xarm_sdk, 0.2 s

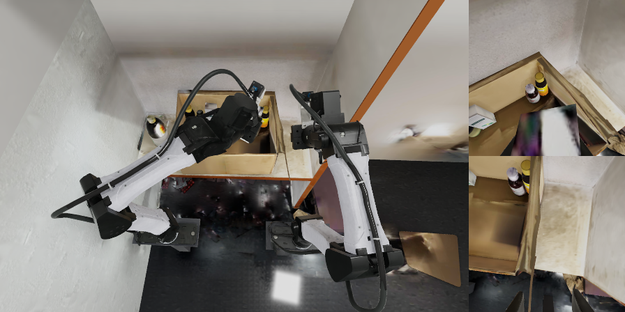R 247 -188 643, 55 9 -83, 16 -99 0, 36. L 281 -41 689, 75 -39 -54, -50 -86 -8, 38. Camera -154 -14 1269, 46 3 -89, 4 -100 -1
right.set_servo_cartesian([247.5, -187.9, 643.0, -179.7, -33.7, 9.2])
right.set_gripper_position(333)
left.set_servo_cartesian([281.4, -41.4, 688.9, -171.6, -57.0, -37.4])
left.set_gripper_position(355)

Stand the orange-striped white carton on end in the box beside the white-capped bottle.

right.set_servo_cartesian([247.5, -188.0, 643.1, -179.7, -33.7, 9.2])
right.set_gripper_position(322)
left.set_servo_cartesian([336.1, -26.2, 634.1, -163.6, -59.6, -30.1])
left.set_gripper_position(0)
